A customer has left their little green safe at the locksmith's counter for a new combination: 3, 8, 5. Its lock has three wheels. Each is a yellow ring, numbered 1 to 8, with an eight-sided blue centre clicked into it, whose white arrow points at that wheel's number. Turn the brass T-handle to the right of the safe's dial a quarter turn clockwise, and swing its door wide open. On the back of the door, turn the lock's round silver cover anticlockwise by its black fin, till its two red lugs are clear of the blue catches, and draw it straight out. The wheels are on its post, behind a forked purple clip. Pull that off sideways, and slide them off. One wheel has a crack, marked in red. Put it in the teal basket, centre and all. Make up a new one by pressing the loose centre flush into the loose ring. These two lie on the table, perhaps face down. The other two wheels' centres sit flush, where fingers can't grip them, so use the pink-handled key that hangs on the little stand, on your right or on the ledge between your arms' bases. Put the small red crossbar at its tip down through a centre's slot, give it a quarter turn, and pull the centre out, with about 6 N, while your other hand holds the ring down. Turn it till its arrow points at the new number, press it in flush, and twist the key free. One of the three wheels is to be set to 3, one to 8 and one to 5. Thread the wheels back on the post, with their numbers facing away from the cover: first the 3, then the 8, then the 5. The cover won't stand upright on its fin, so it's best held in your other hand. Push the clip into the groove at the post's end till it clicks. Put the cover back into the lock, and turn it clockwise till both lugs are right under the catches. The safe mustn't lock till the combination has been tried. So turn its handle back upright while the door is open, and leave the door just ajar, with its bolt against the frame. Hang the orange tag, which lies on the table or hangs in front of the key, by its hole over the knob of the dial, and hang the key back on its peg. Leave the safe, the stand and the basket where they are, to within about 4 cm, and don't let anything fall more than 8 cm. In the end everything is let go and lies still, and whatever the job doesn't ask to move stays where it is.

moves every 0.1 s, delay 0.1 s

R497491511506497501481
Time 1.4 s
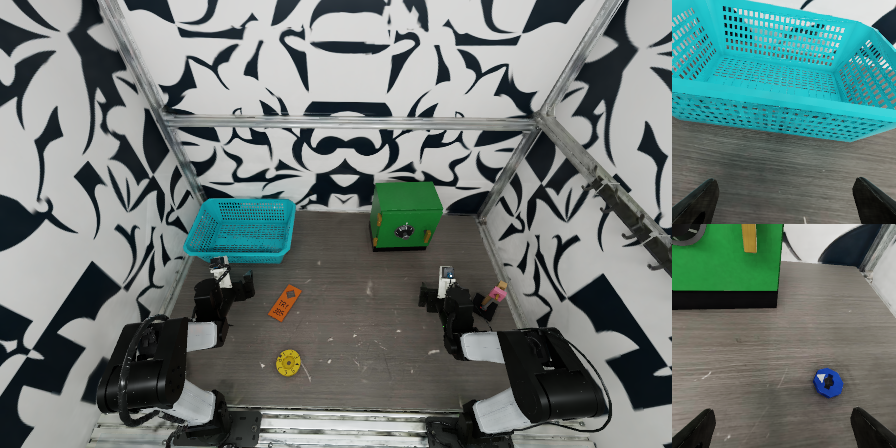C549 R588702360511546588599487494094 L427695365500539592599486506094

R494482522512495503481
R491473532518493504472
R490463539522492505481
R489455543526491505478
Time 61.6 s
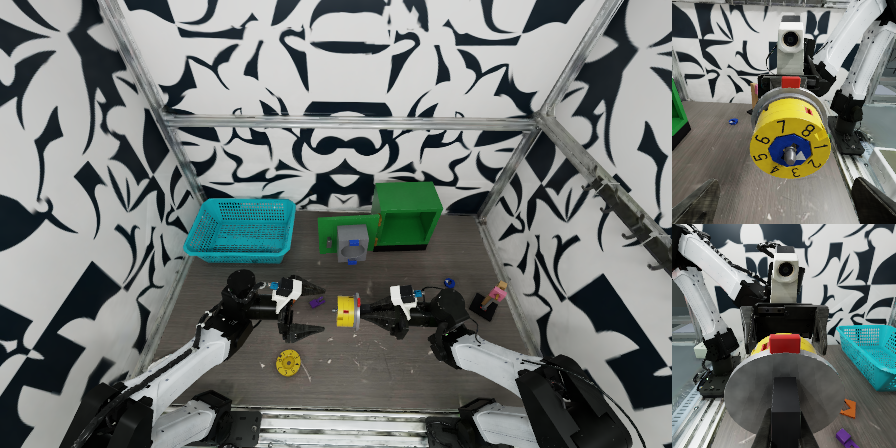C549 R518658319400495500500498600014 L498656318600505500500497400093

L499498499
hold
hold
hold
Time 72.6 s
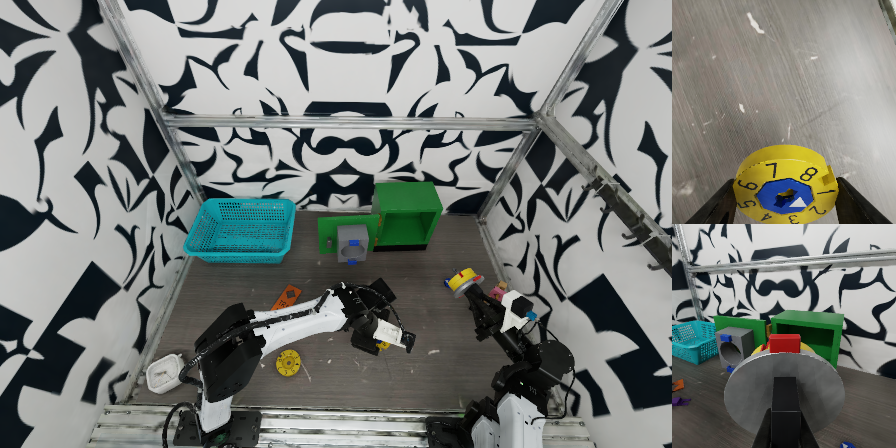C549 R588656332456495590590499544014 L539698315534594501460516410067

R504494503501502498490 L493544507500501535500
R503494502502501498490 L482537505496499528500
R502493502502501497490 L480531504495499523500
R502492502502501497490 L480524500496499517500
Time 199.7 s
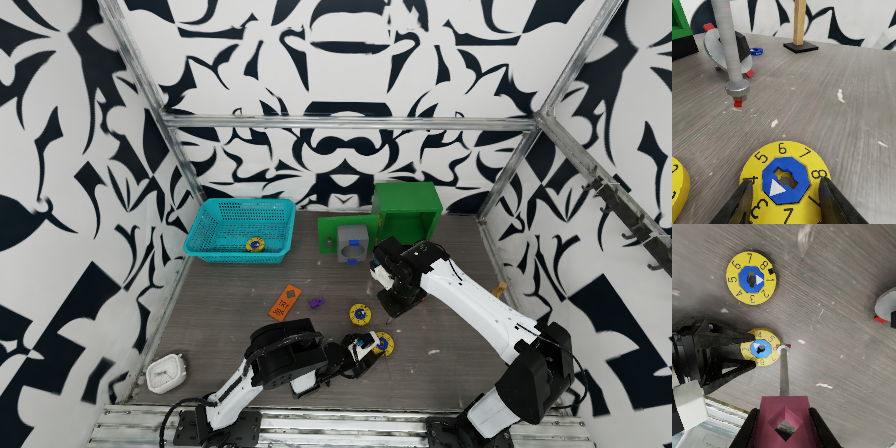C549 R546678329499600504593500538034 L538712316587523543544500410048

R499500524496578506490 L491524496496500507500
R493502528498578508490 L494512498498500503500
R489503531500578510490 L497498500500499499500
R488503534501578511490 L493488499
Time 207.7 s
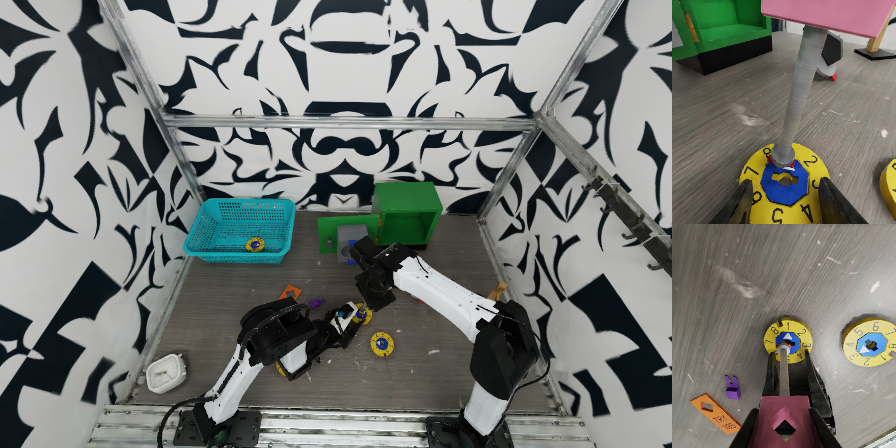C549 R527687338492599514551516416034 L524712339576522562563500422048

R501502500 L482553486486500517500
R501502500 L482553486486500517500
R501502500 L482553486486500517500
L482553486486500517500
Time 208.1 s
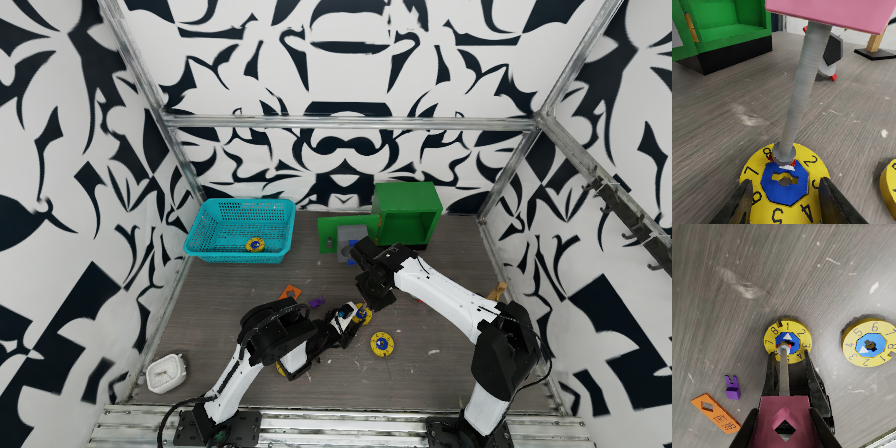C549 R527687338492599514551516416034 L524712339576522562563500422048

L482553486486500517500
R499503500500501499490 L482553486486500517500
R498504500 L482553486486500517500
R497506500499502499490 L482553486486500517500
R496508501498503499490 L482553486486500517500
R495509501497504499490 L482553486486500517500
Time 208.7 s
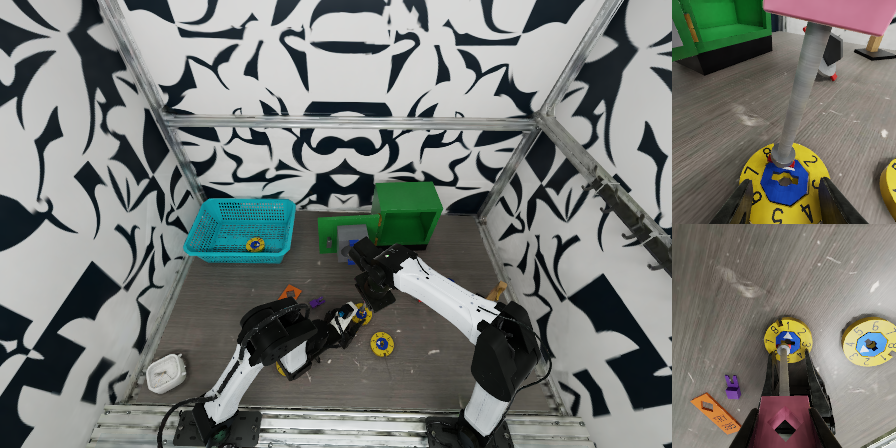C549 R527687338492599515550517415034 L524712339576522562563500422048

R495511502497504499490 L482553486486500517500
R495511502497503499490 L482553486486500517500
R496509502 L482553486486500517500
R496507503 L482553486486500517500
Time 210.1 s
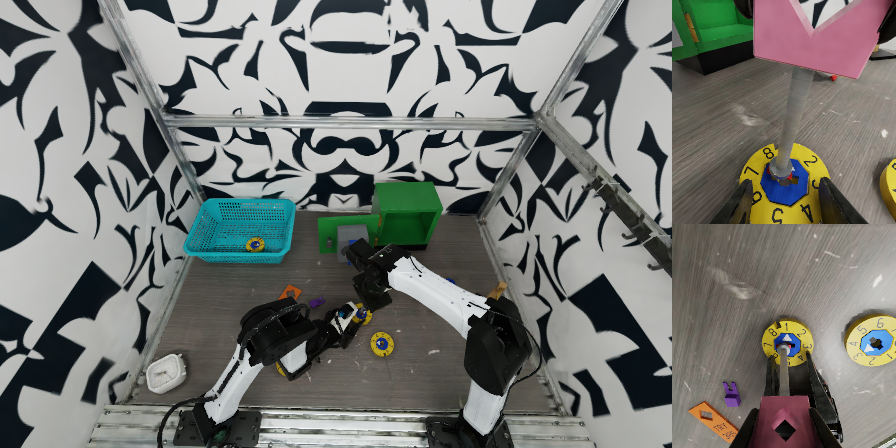C549 R526690338494599512548514413034 L524712339576522562563500423048

R499500499 L482553486486500517500
R498502499 L482553486486500517500
R499503499 L482553486486500517500
R499504499499500499490 L482553486486500517500
R499505499 L482553486486500517500
R499505499 L482553486486500517500
R500503499 L482553486486500517500
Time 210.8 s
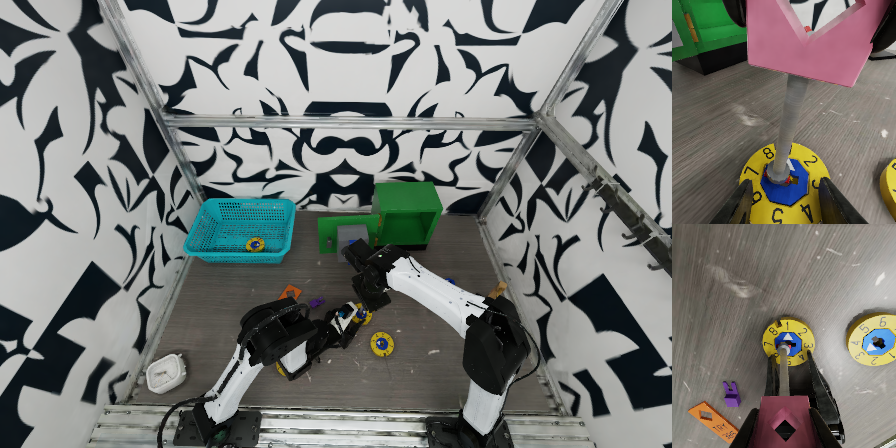C549 R525691338494599512548514413034 L524712339576522562563500423048

R501503499 L482553486486500517500
R501503498 L482553486486500517500
R502503497 L482553486486500517500
R503503496 L482553486486500517500
R503503495499499499490 L482553486486500517500
R504503494 L482553486486500517500
R504503492 L482553486486500517500
R505503491 L482553486486500517500
R506503490 L482553486486500517500
R506504490 L482553486486500517500
R506503491498499498490 L482553486486500517500
R505505492497499498490 L482553486486500517500
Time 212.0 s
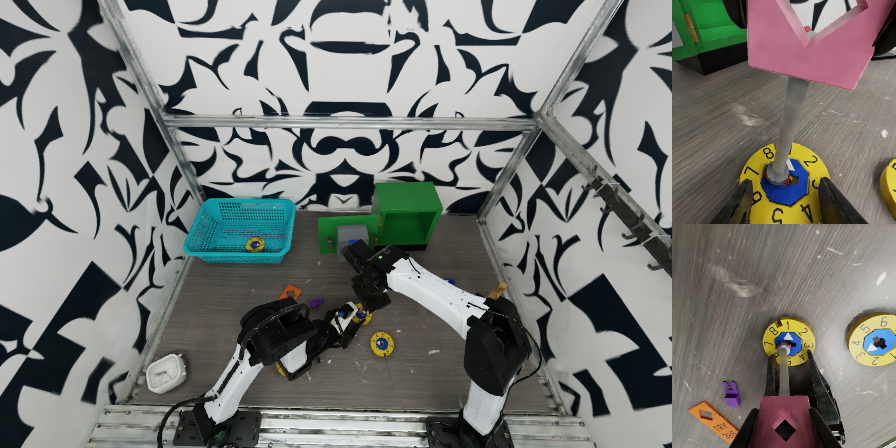C549 R525691338494599513548515413034 L524712339576522562563500423048

R505506493497499498490 L482553486486500517500
R504508493496499497490 L482553486486500517500
R504509494496500497490 L482553486486500517500
R504510495496500497490 L482553486486500517500
R503512495496500497490 L482553486486500517500
R503512495496499497490 L482553486486500517500
R503512495496499497490 L482553486486500517500
R503512495496499497490 L482553486486500517500
R503512495496500497490 L482553486486500517500
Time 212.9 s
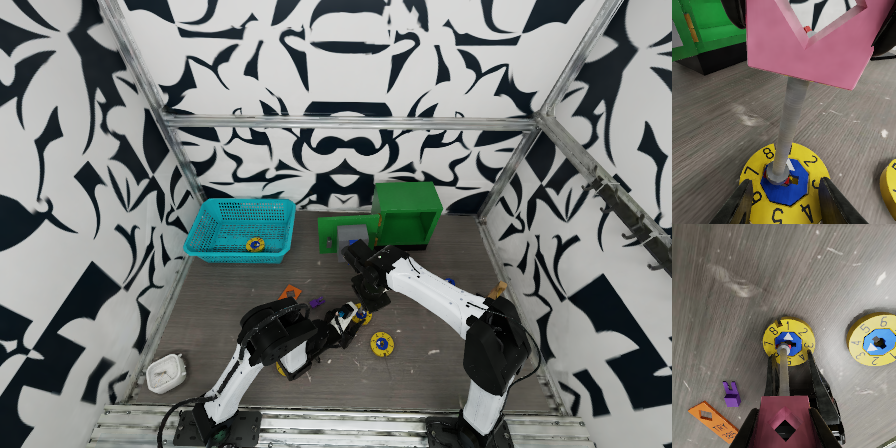C549 R525691338494599513548514413034 L524712339576522562563500423048

R504512495496500497490 L482553486486500517500
R504512495496500497490 L482553486486500517500
R504512495496499497490 L482553486486500517500
R504512495496499497490 L482553486486500517500
R504512495496499497490 L482553486486500517500
R503512495496500497490 L482553486486500517500
R504512495496500497490 L482553486486500517500
R505508494497500498490 L482553486486500517500
R507505493498500498490 L482553486486500517500
R508505491 L482553486486500517500
R510506488498500498490 L482553486486500517500
R512507486497500498490 L482553486486500517500
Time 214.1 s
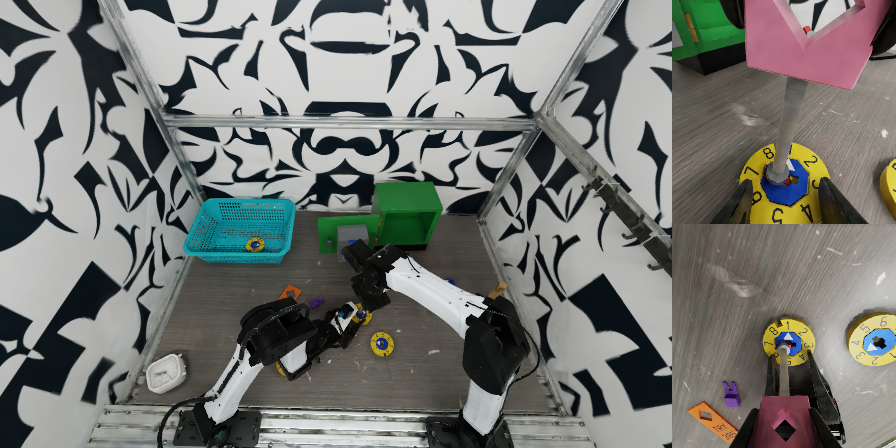C549 R525691338494599513548514413034 L524712339576522562563500423048

R513507484497500497490 L482553486486500517500
R512507485496500496490 L482553486486500517500
R512507485495500496490 L482553486486500517500
R512507486495500496490 L482553486486500517500
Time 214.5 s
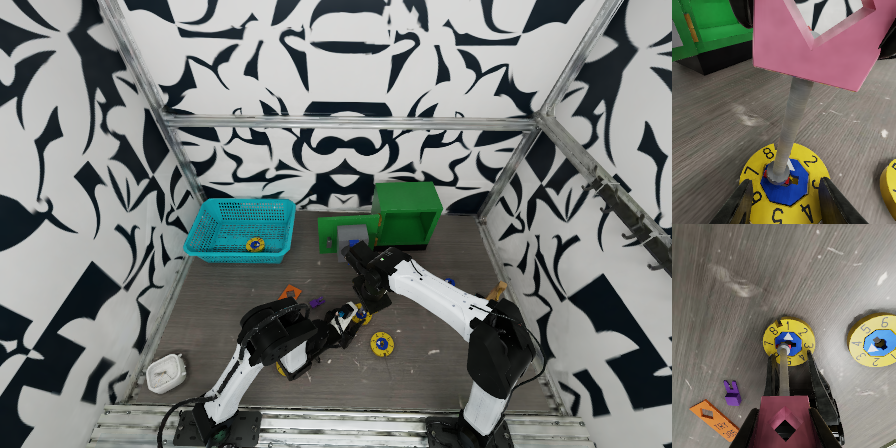C549 R525691338493599514548516414034 L524712339576522562563500423048

R512507486495500496490 L482553486486500517500
R512507486495500496490 L482553486486500517500
R512507486495500496490 L482553486486500517500
R512507486495500496490 L482553486486500517500
R511507486495500496490 L482553486486500517500
R511506487495500496490 L482553486486500517500
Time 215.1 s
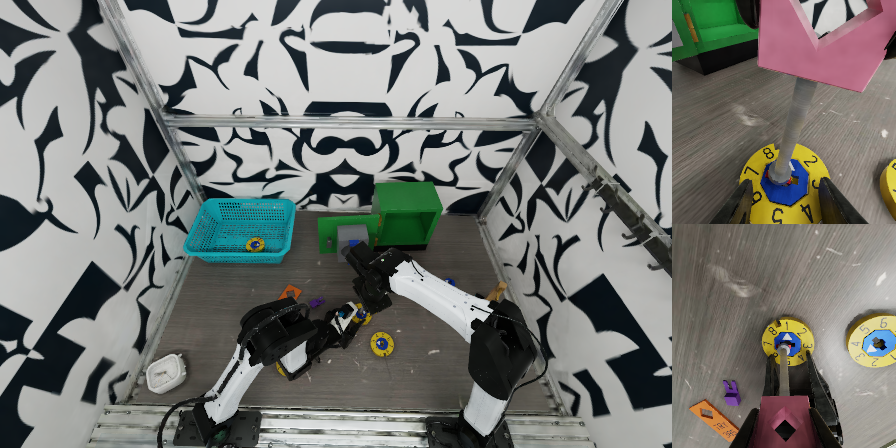C549 R526691337492599515548517414034 L524712339576522562563500423048

R510506487495500495490 L482553486486500517500
R510506488495500495490 L482553486486500517500
R510506488495500495490 L482553486486500517500
R510506488495500495490 L482553486486500517500
R510506488495500495490 L482553486486500517500
R510506488495500495490 L482553486486500517500
R512505488496497496490 L482553486486500517500
R513504488497494496490 L482553486486500517500
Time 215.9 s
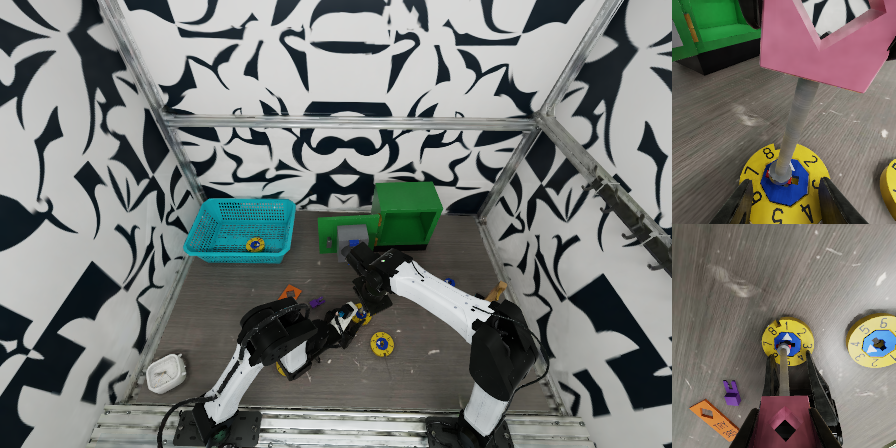C549 R526691337493599515547517414034 L524712339576522562563500423048

R514503488498491497490 L482553486486500517500
R510496493501489499490 L482553486486500517500
R508495493500490499490 L482552486487500517500
R507495493499493499490 L482552486487500517500
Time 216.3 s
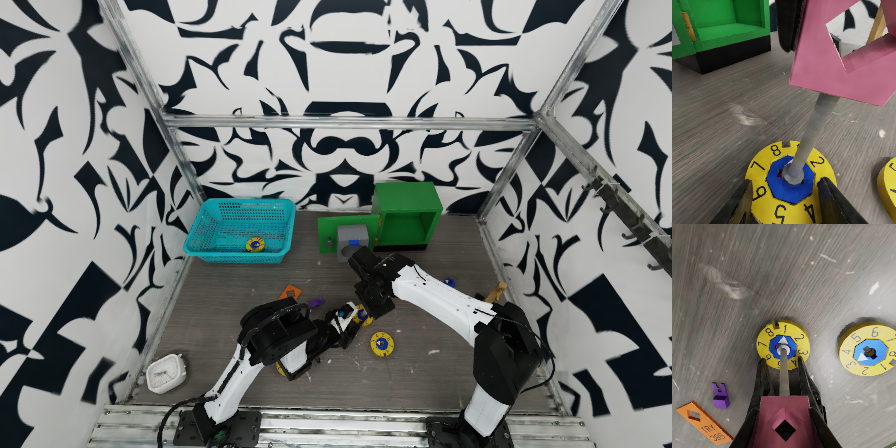C549 R528693335493599515554517417034 L524712338576522561563499422048

R507495493498498499490 L482552486487500517500
R507495493498502500490 L482552486486500517500
R506495493498505500490 L482552486486500518500
R506495493497508501490 L482552486486500518500
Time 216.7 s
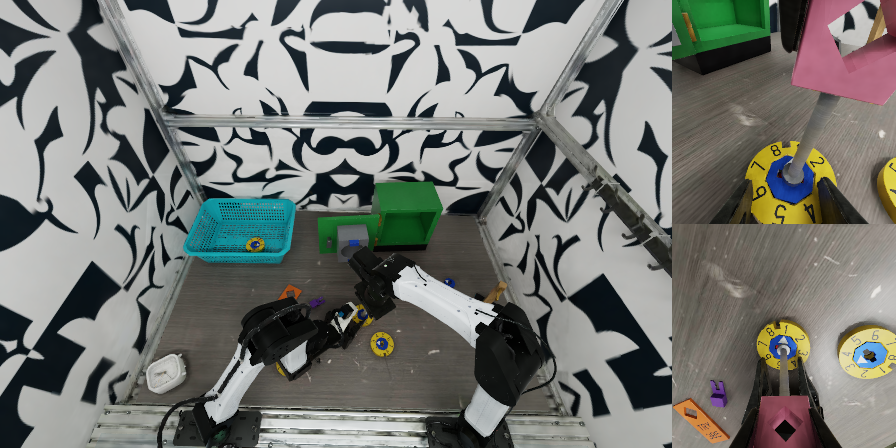C549 R528693335493599516554517418034 L524712338576521561563499422048

R506495493497507500490 L482552486487500518500
R507495493498505500490 L482552486486500518500
R506495493498503500490 L482552486486500518500
R507495493 L482552486486500518500
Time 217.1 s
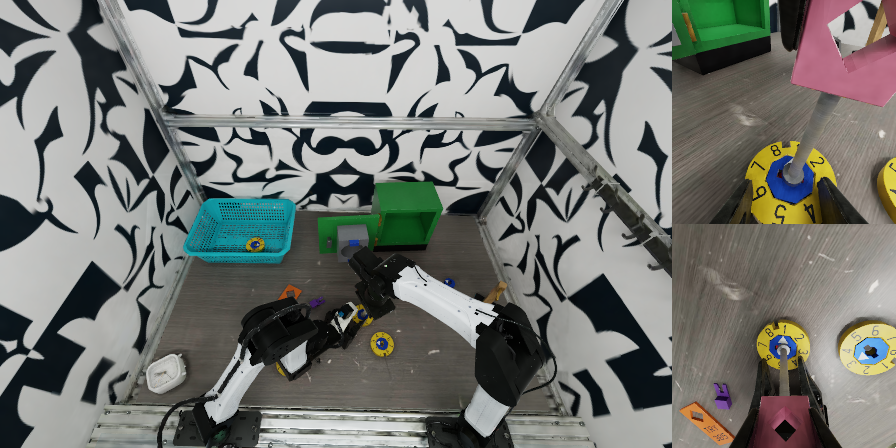C549 R528693335493599516550517415034 L524712338576521561563499422048

R506495493 L482552486486500518500
R506495494 L482552486486500518500
R506495493 L482552486486500518500
R506495493 L482552486486500518500
R506495493 L482552486486500518500
R506495494 L482552486486500518500
R507495494 L482552486486500518500
R506495494 L482552486486500518500
R506495494 L482552486486500518500
R506495494 L482552486486500518500
R506495494 L482552486486500518500
R506495494 L482552487486499518500
R506495494 L482552487486499518500
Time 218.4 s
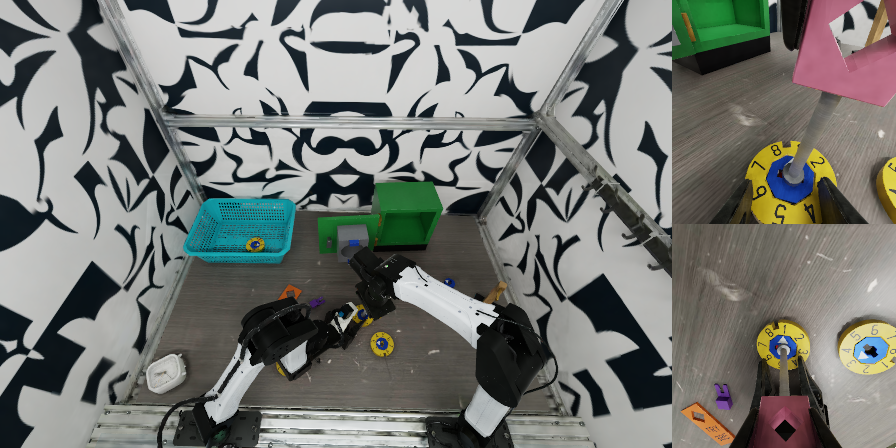C549 R528692335493599515549517414034 L525712338577521561562498422048

R504496495 L481552487487499518500
R502497495 L481552487487499518500
R502497496 L481552488487499518500
R502497496 L481552488487499518500
R502497496 L481552488487499518500
R501497496 L481552488487499518500
R501497496 L480552488487499518500
R501497496 L480552488487498518500
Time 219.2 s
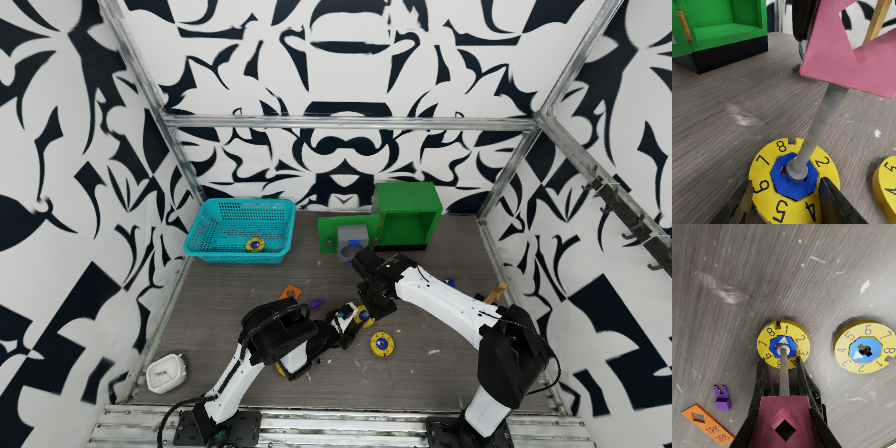C549 R529692335493599515548516414034 L525712338577521560562498421048

R501497497 L480552488488498518500
R501497497 L480552489488498518500
R501497497 L480552489488498519500
R501497497 L480552489487498519500
R501497497 L480552489487498519500
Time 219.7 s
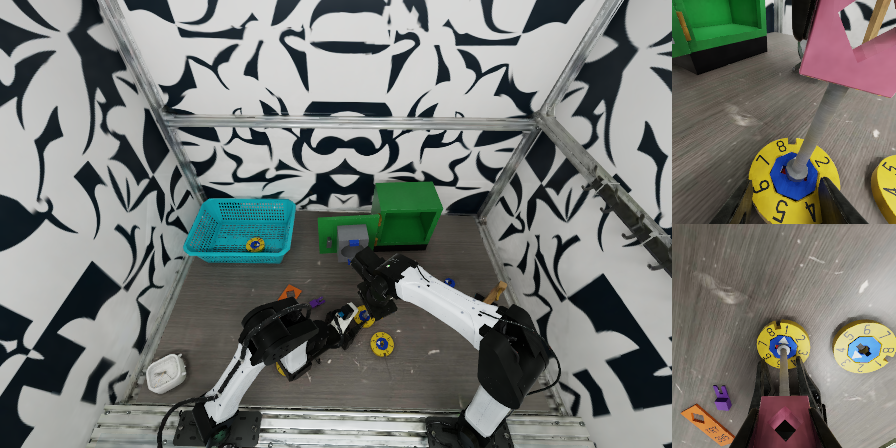C549 R529692334494599515548516414034 L525712338577521560561497421048

R500502500499500499490 L479552489487498519500
R498505503498501499490 L479552490487498519500
R498507504 L479552490487498519500
R496507506496504498490 L479552490487498519500
R495507508494506497490 L479552490487497519500
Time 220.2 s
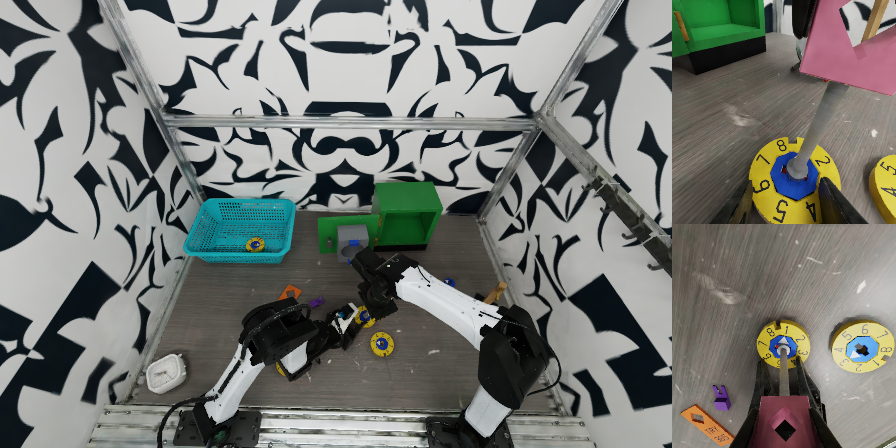C549 R529692334494599514547515413034 L525712337578521559561497421048

R494508509491507496490 L479552490488497519500
R494509510491508496490 L478552490488497519500
R494509510491509496490 L478552490488497519500
R494510510491510496490 L478551490488497519500
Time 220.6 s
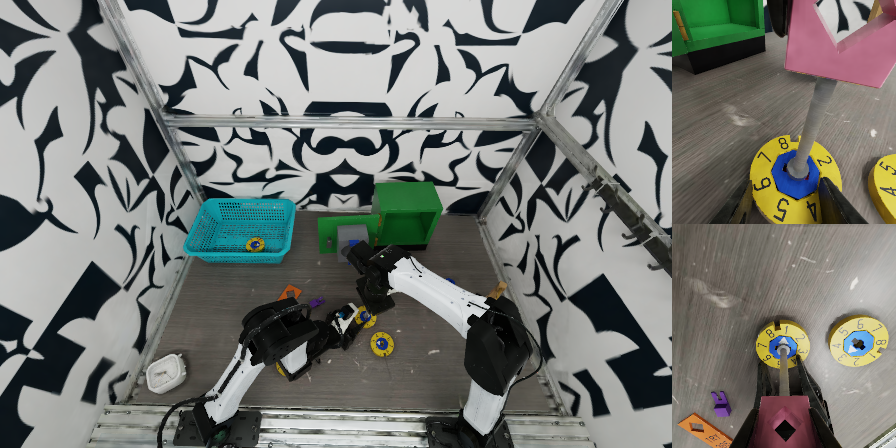C549 R528691336499600506543506410034 L525712337578521559561497421048

R494510508494508497490 L478552491488497519500
R494511507496505499490 L478552491488497519500
R495511506498503500490 L479552490488497519500
R495511506 L479552490488497519500
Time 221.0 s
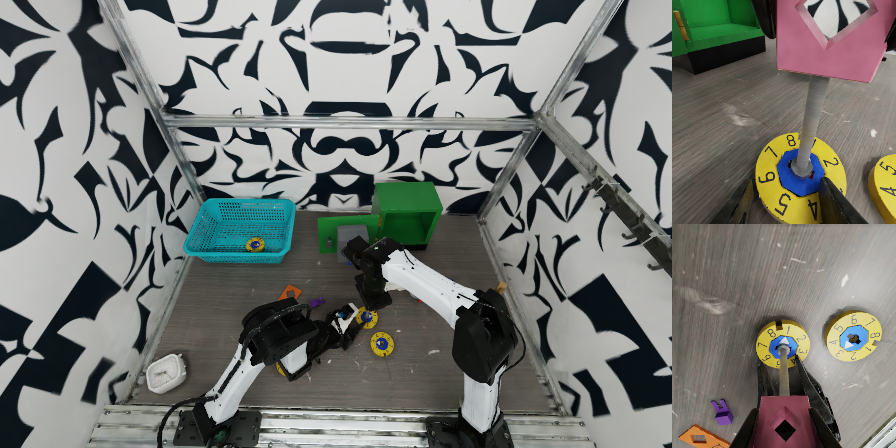C549 R528691336501600501538501408034 L525712337578521559561497421048

R495511506 L478552491488497519500
R494511506 L478552491488497519500
R494511506 L478551490488497519500
R494510505 L478552490488497519500
R493509505 L478552490488497519500
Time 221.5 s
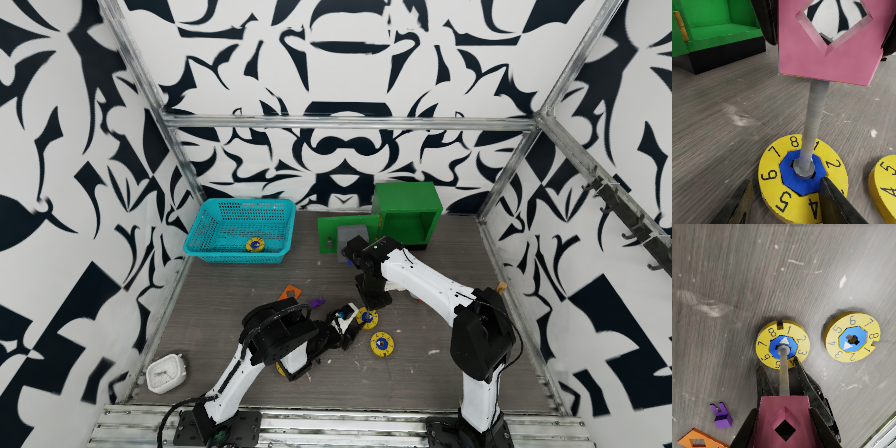C549 R529692336503600499537498407034 L525712337578521559561497421048

R492508507 L479552490488497519500
R490508509502501503490 L479552490488498519500
R489508510503501503490 L479552490488498519500
R489508511503501503490 L479552490488498519500
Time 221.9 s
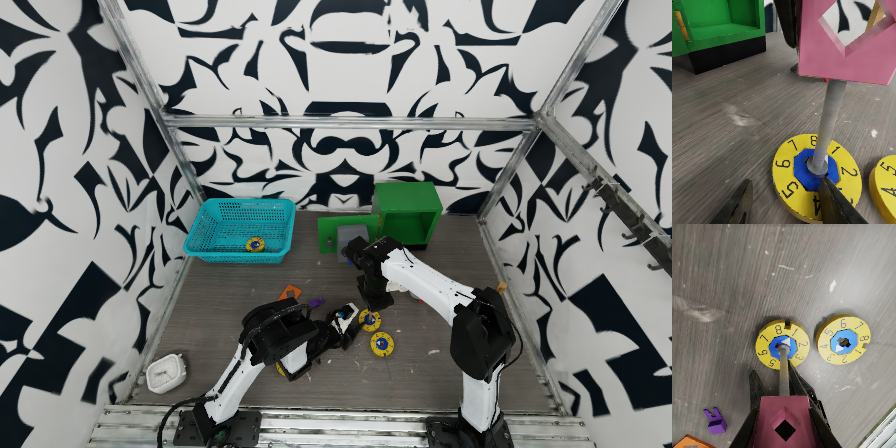C549 R530692335504600497537496407034 L525712337578521559561497421048

R489508511503501503490 L479552490488498519500
R489508511503501504490 L479552490488498519500
R488508511503501504490 L479551490488498519500
R488508511503501504490 L479552490488498519500
R488508511503501504490 L479552490488498519500
R488508511503501504490 L479552490488498519500
R488508511503501504490 L479551490488498519500
R488507511503501504490 L479552490488498519500
R488506511504501504490 L478552490488498519500
R488506511504501504490 L478552490488498519500
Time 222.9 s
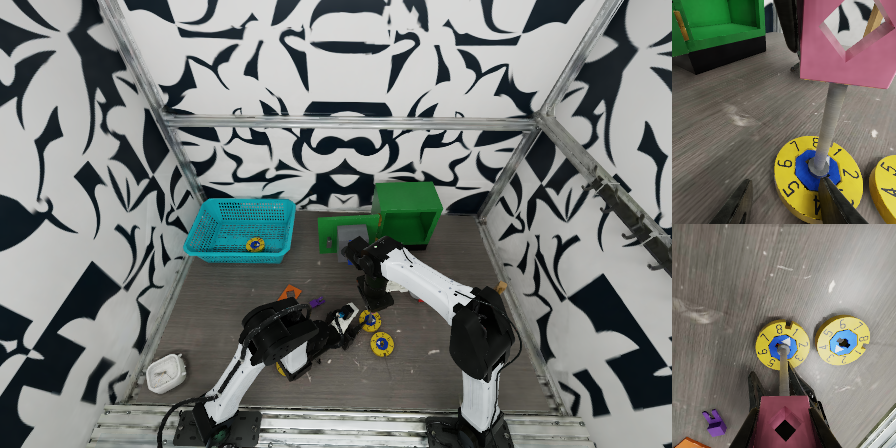C549 R530692335505600497537495407034 L525712337578521559561497421048

R488506511504501504490 L479552490488498519500
R488506511504500504490 L479552490488498519500
R489506511504500504490 L478552490488498519500
R489506511504500504490 L479551490488498519500
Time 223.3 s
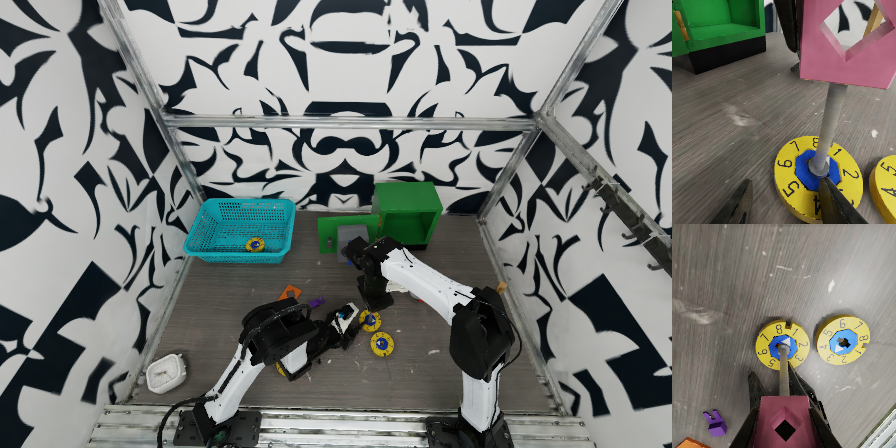C549 R530692335505600497536495407034 L525712337578521559561497421048

R489506511504500504490 L479552490488498519500
R488506511504500504490 L478552490488498519500
R488506511504500504490 L487531494493497512500
R489506511504500504490 L496510498499497506500
R489506511504500504490 L496501500500497504500
R489506511504500504490 L494493503501497503500
R489506511504500504490 L492487503501497503500
R489506511504500504490 L491481503501497503500
R491504509504500504490 L493481502502498502500
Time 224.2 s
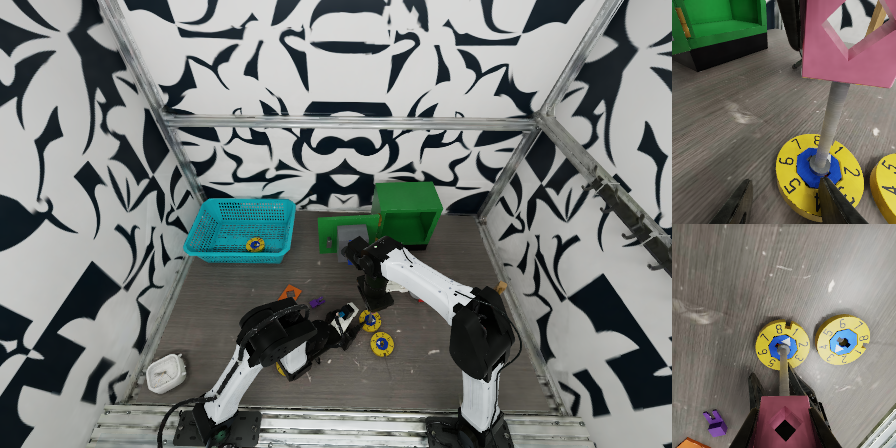C549 R530692335505600497536495407034 L524712337576525560562497422048

R494503507504500504490 L496482504503499500500
R495502506504500504490 L498485504504499499500
R496501504504500504490 L498487503504499499500
R494501506503500504490 L499485502504499498500
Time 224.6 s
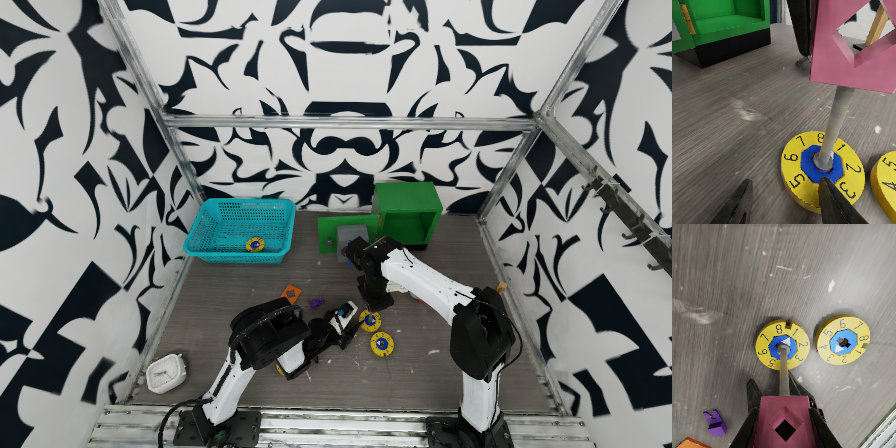C549 R530692335504600497536496407034 L523711337575527560563498422048

R491501508503500503490 L500484502504500498500
R489501509503500503490 L500484502504500498500
R487501510503500503490 L500483503505499498500
R485501512503500503490 L500482503505499497500
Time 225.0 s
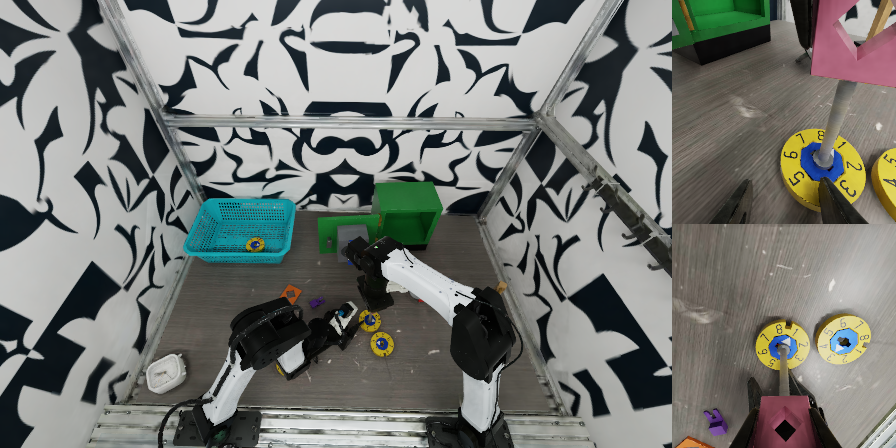C549 R530692335504600497536495407034 L523712337575528560563498422048

R484501512504500503490 L500482503505500497500
R486501512504499503490 L500482503505500497500
R488501511505499503490 L500482503505500497500
R489501510505499503490 L500482503505500497500
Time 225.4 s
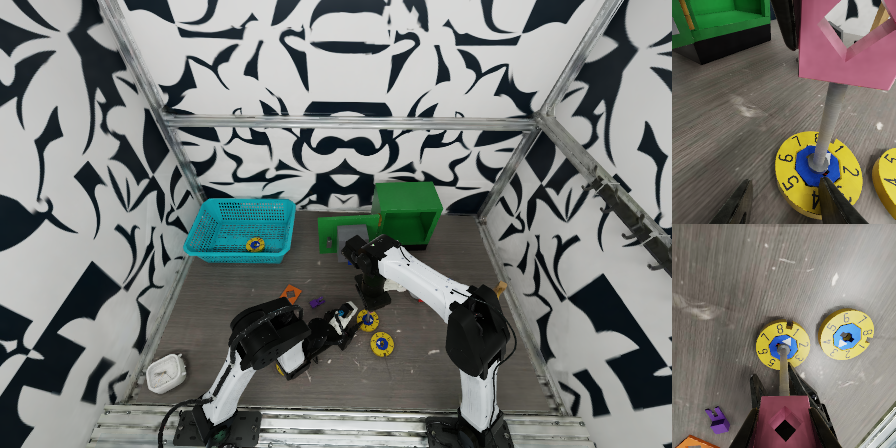C549 R528692336504600496535495407034 L523712337575528560563498422048

R490502510505499503490 L501482503505500497500
R490501510505499503490 L501482502505500497500
R490501510505499503490 L502485502504500497500
R490502510505499503490 L501488501503500498500
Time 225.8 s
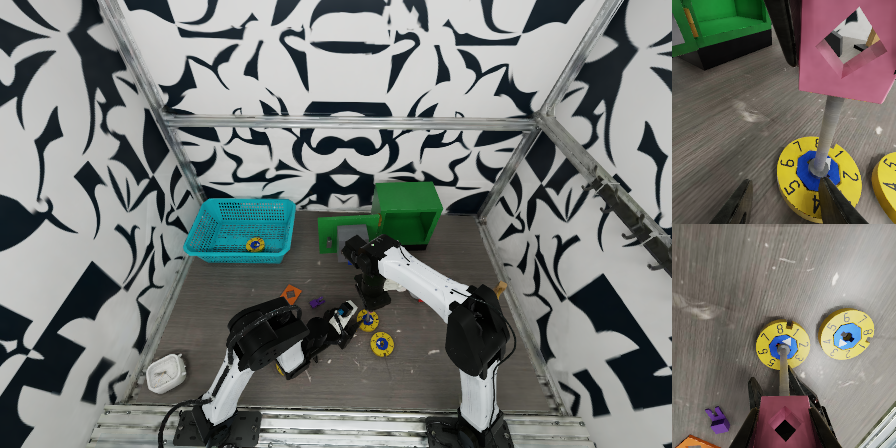C549 R528692336504600496535495407034 L523710338575526561563499422048

R490502510505499503490 L501490501503500498500
R490502510505499503490 L501490501503500498500
R490501510505499503490 L501490501503500498500
R490502510505499503490 L501490501503500498500
R490502510505499503490 L501490501503500498500
R490501510505499503490 L501490501503500498500
R491501510505499503490 L501492501502500498500
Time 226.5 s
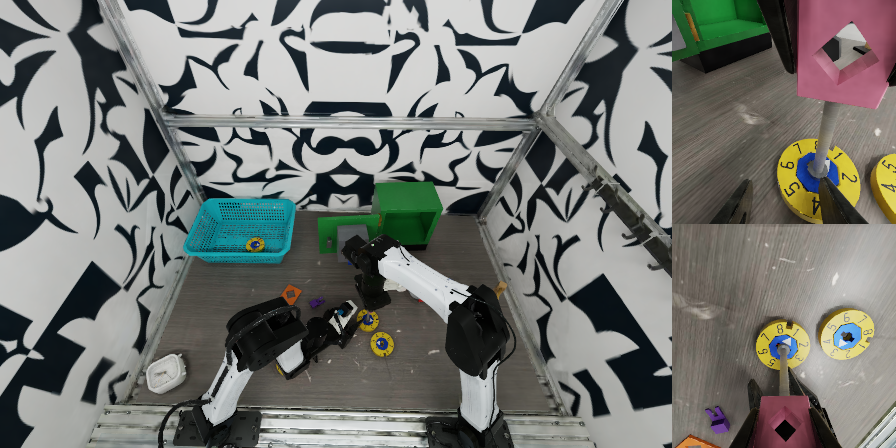C549 R528692336504600496535495407034 L523709338575525561563499422048

R491501509505499503490 L501495501
R491501509505499503490 L501498500
R491501509504499502490
R491502509504499502490 L501498500
R491501509505499503490
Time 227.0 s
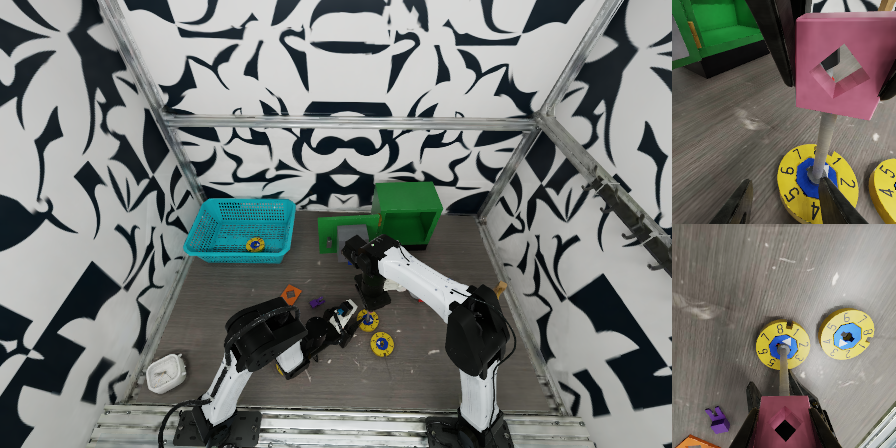C549 R528692336504600496536495407034 L523708338576524561563499422048

R491501510505499503490
R492502510505500503490
R492502509505500502490 L501498500
R492502509504499502490
R493501509504499502490
R492501509505499502490
R492502510505499503490 L504500499
R492502510505499503490 L508502497500501500500
R492502509505499502490 L512503495500502500500
R492501509504499502490 L516504494500504500500
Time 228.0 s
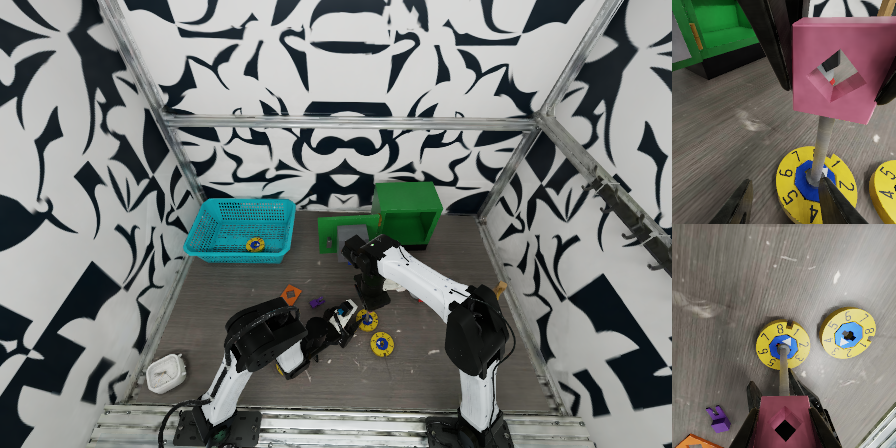C549 R528692336503600496535495407034 L524707337576523561563500422048

R493501509504499502490 L517507493500504500500
R492501509505499502490 L515511493499504501500
R492502510505499503490 L511514494498503502500
R492502510505499503490 L506514495498502502500
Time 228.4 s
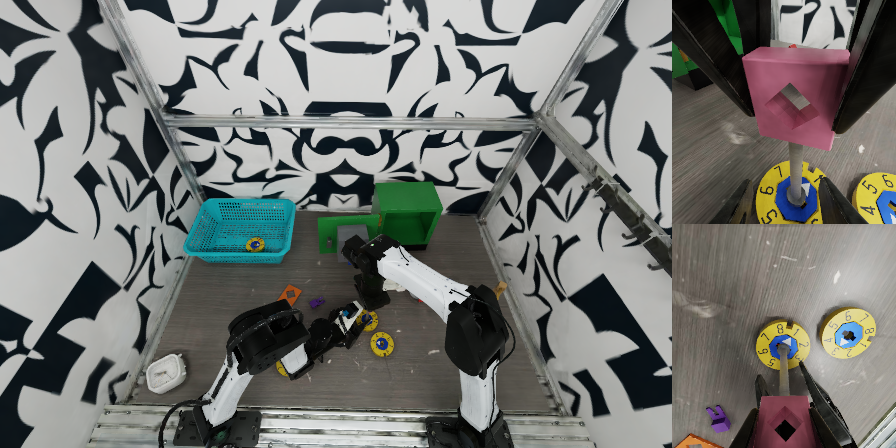C549 R528692336503600496535495407034 L528706336578521559560500420048

R492502509505499502490 L503513497498501502500
R493502509504499502490 L503514497498501502500
R493502509504499502490 L503518498498501502500
R492501509504499502490 L503523498498501502500
R492501510505499503490 L501528496497501504500
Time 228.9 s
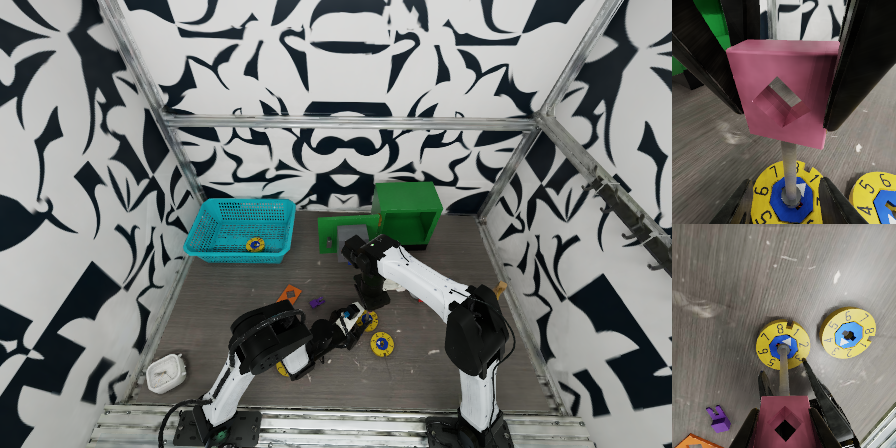C549 R528692336503600496535495407034 L529708336578521559560500420048

R492502510505499503490 L499531495496501505500
R492502510505499502490 L497532493494501507500
R493502509504499502490 L496534492493501508500
R493502509504499502490 L494535492493501509500
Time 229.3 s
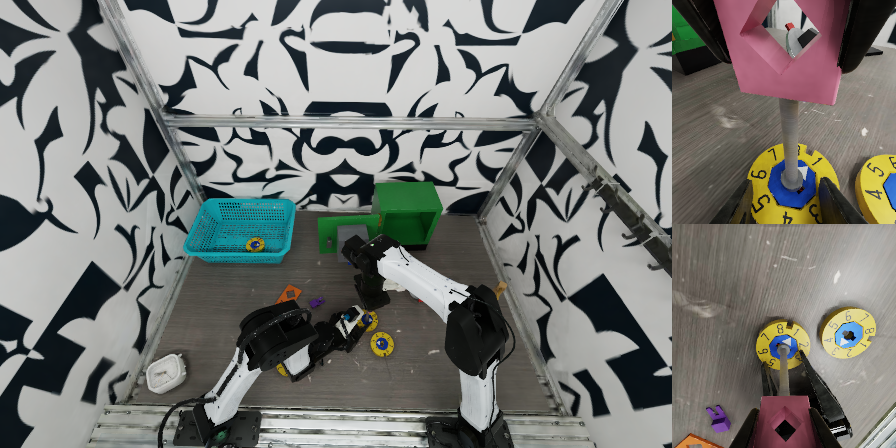C549 R528692336503600496536495407034 L528712335578524558560500420048

R492501509505499502490 L494535492493501509500
R492501510505499503490 L493539490491501511500
R492501510505499503490 L492543490490501512500
R492501510505499502490 L491546489490501513500
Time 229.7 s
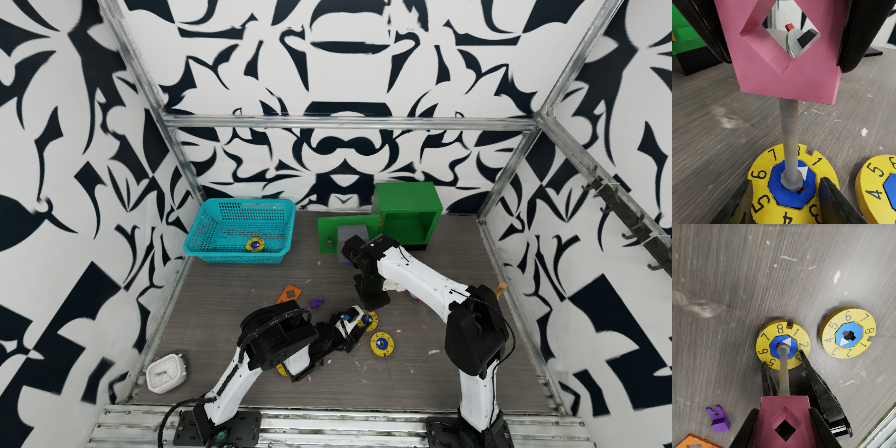C549 R528692336503600496536495407034 L528712335578523558560500420048

R492502509504499502490 L490548488489501514500
R492502509505499502490 L489551487488501515500
R492502510505499503490 L488554487488501516500
R492502510505499502490 L487556486487501517500
R492501509504499502490 L487556486487501516500
R493502509504499502490 L487556486487501516500
R492502510505499503490 L487556486487501517500
R492501510505499503490 L487556486487501517500
R492502509505499502490 L487556486487501517500
R493501509504499502490 L487555486487501517500
R493501509504499502490 L487556486487501517500
R492502509505499502490 L487556486487501517500
R492502510505499503490 L488556486487501517500
R492502510505499502490 L487556486487501517500
R497502504505499502490 L487556486487501517500
R502502498504499502490 L487556486487501517500
R502502498504482503490 L487556486487501517500
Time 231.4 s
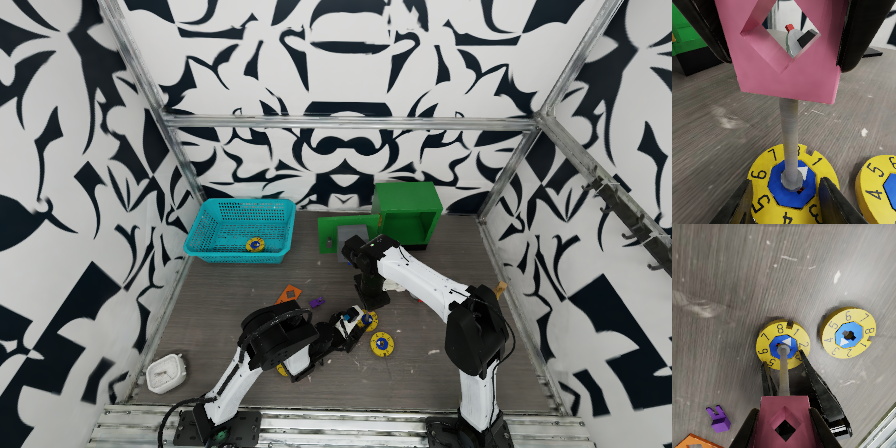C549 R528692336503600497536496407034 L528712335578523558560500420048

R501502499503465502490 L488556486487501517500
R500502500502449501490 L487556486487501517500
R500502501502438501490 L487556486487501517500
R500502501501432501490 L487556486487501517500
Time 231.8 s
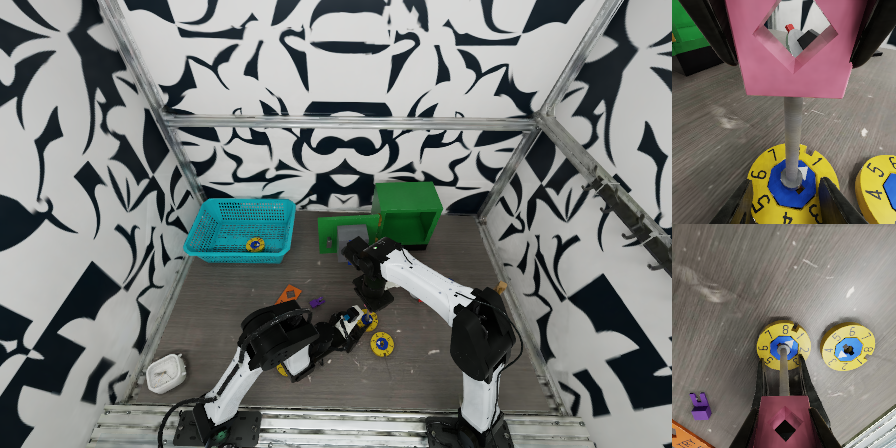C549 R529692335502600499566498425034 L528712335578523558560500420048

R499502501501429501490 L487556486487501517500
R499502501501447501490 L488556486487501517500
R499502501501466501490 L487556486487501517500
R500496501501481501490 L487556486487501517500
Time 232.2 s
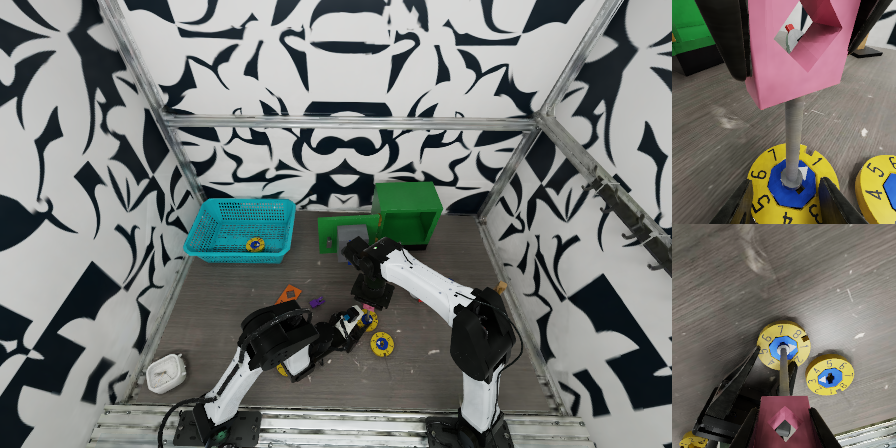C549 R530692336501600499595498469034 L528712335578523558560500420048

R499491501501489501490 L487556486487501517500
R499486501501494501490 L487556486487501517500
R500480501502496500490 L487556486487501517500
R500476502502497500490 L487556486487501517500
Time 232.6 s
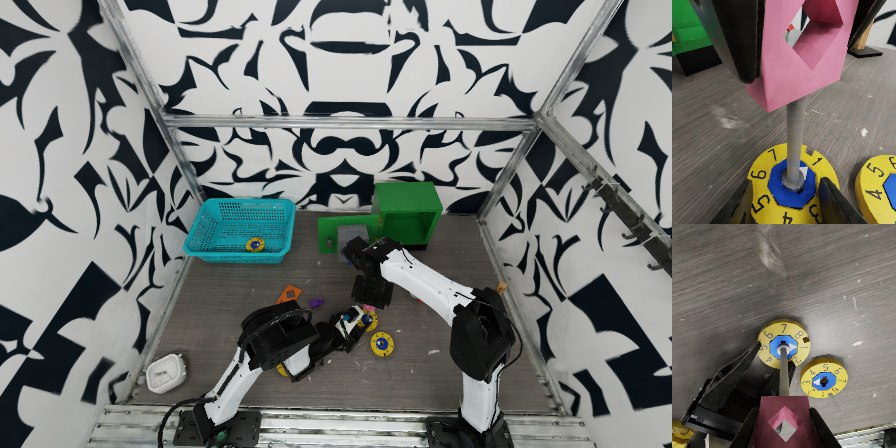C549 R530692335501600498597498475034 L528712335578523558560500420048

R500472502502497501490 L487556486487501517500
R500474501503497501490 L487556486487501517500
R500475501503497502490 L487556486487501517500
R501479501504498502490 L487556486487501517500
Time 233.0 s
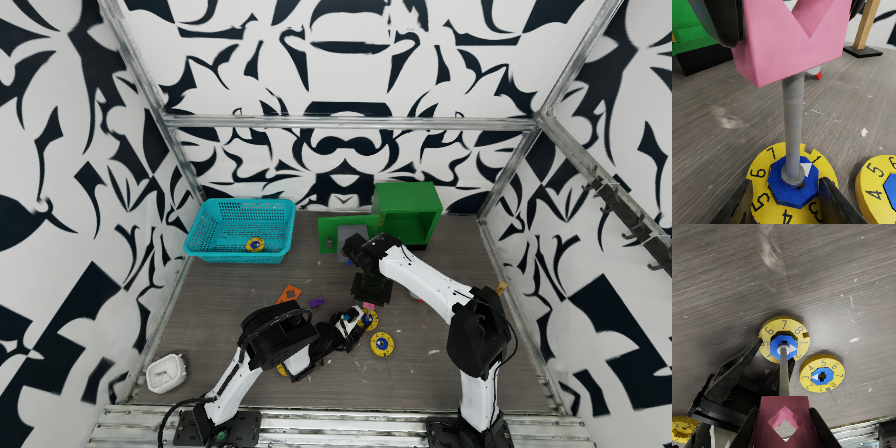C549 R529689335501600496597498476034 L528712335578523558560500420048

R503483502504498501490 L487556486487501517500
R503484503505498501490 L487554487487501516500
R503484503505498500490 L487554487487501517500
R503484504505498500490 L487554486487501517500
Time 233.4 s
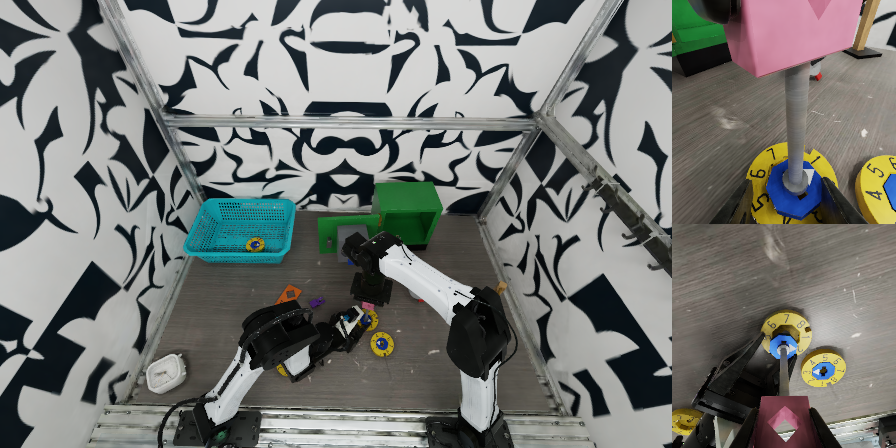C549 R529689335501600495597498476034 L528712335578522558560500420048

R503484504505498500490 L487554486487501517500
R503484504505498500490 L487554486487501517500
R503484504505498500490 L487554486487501517500
R503485504505498500490 L487554486487501517500
R503486504505498500490 L487554486487501517500
R503487503505498500490 L487554486487501517500
